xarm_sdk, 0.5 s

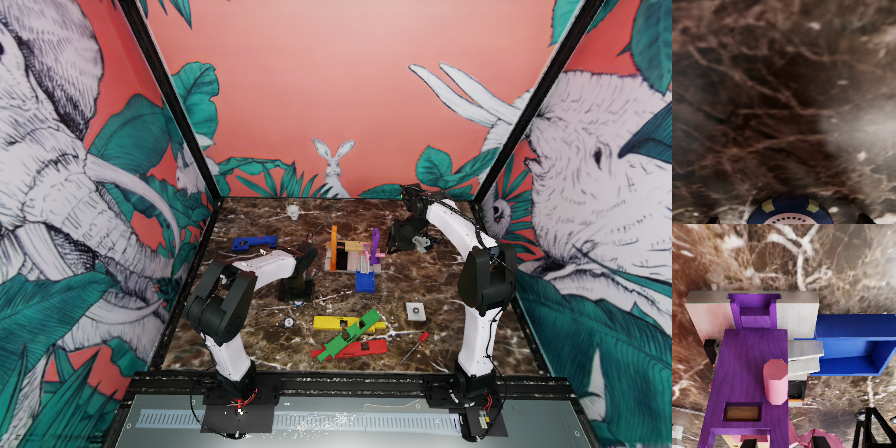R 394 -128 133, 2 39 -92, -100 5 -1, 26. L 259 173 15, 0 0 -100, -4 -100 0, 63. Camera -129 56 874, 64 -1 -77, 1 -100 1
right.set_servo_cartesian([393.9, -128.4, 132.7, -179.6, 23.0, -92.5])
right.set_gripper_position(222)
left.set_servo_cartesian([258.6, 172.5, 15.4, -179.9, -0.1, -2.4])
left.set_gripper_position(548)

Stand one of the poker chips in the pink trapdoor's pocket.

right.set_servo_cartesian([394.1, -128.3, 132.9, -179.5, 23.1, -92.4])
right.set_gripper_position(218)
left.set_servo_cartesian([258.4, 172.6, 16.9, -180.0, -0.3, -2.4])
left.set_gripper_position(222)
